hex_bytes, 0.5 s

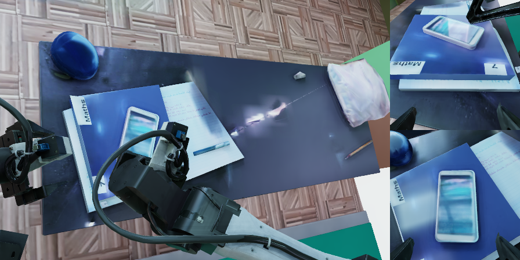R 240 620 142, 8 76 65, 99 2 -14, 90. L 79 669 134, 83 47 28, 33 -1 -95, 90. Camera 726, 47 83 29, 87 -50 0

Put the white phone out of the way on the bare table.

82D7D3A8D8168107F1006800800800800800800014
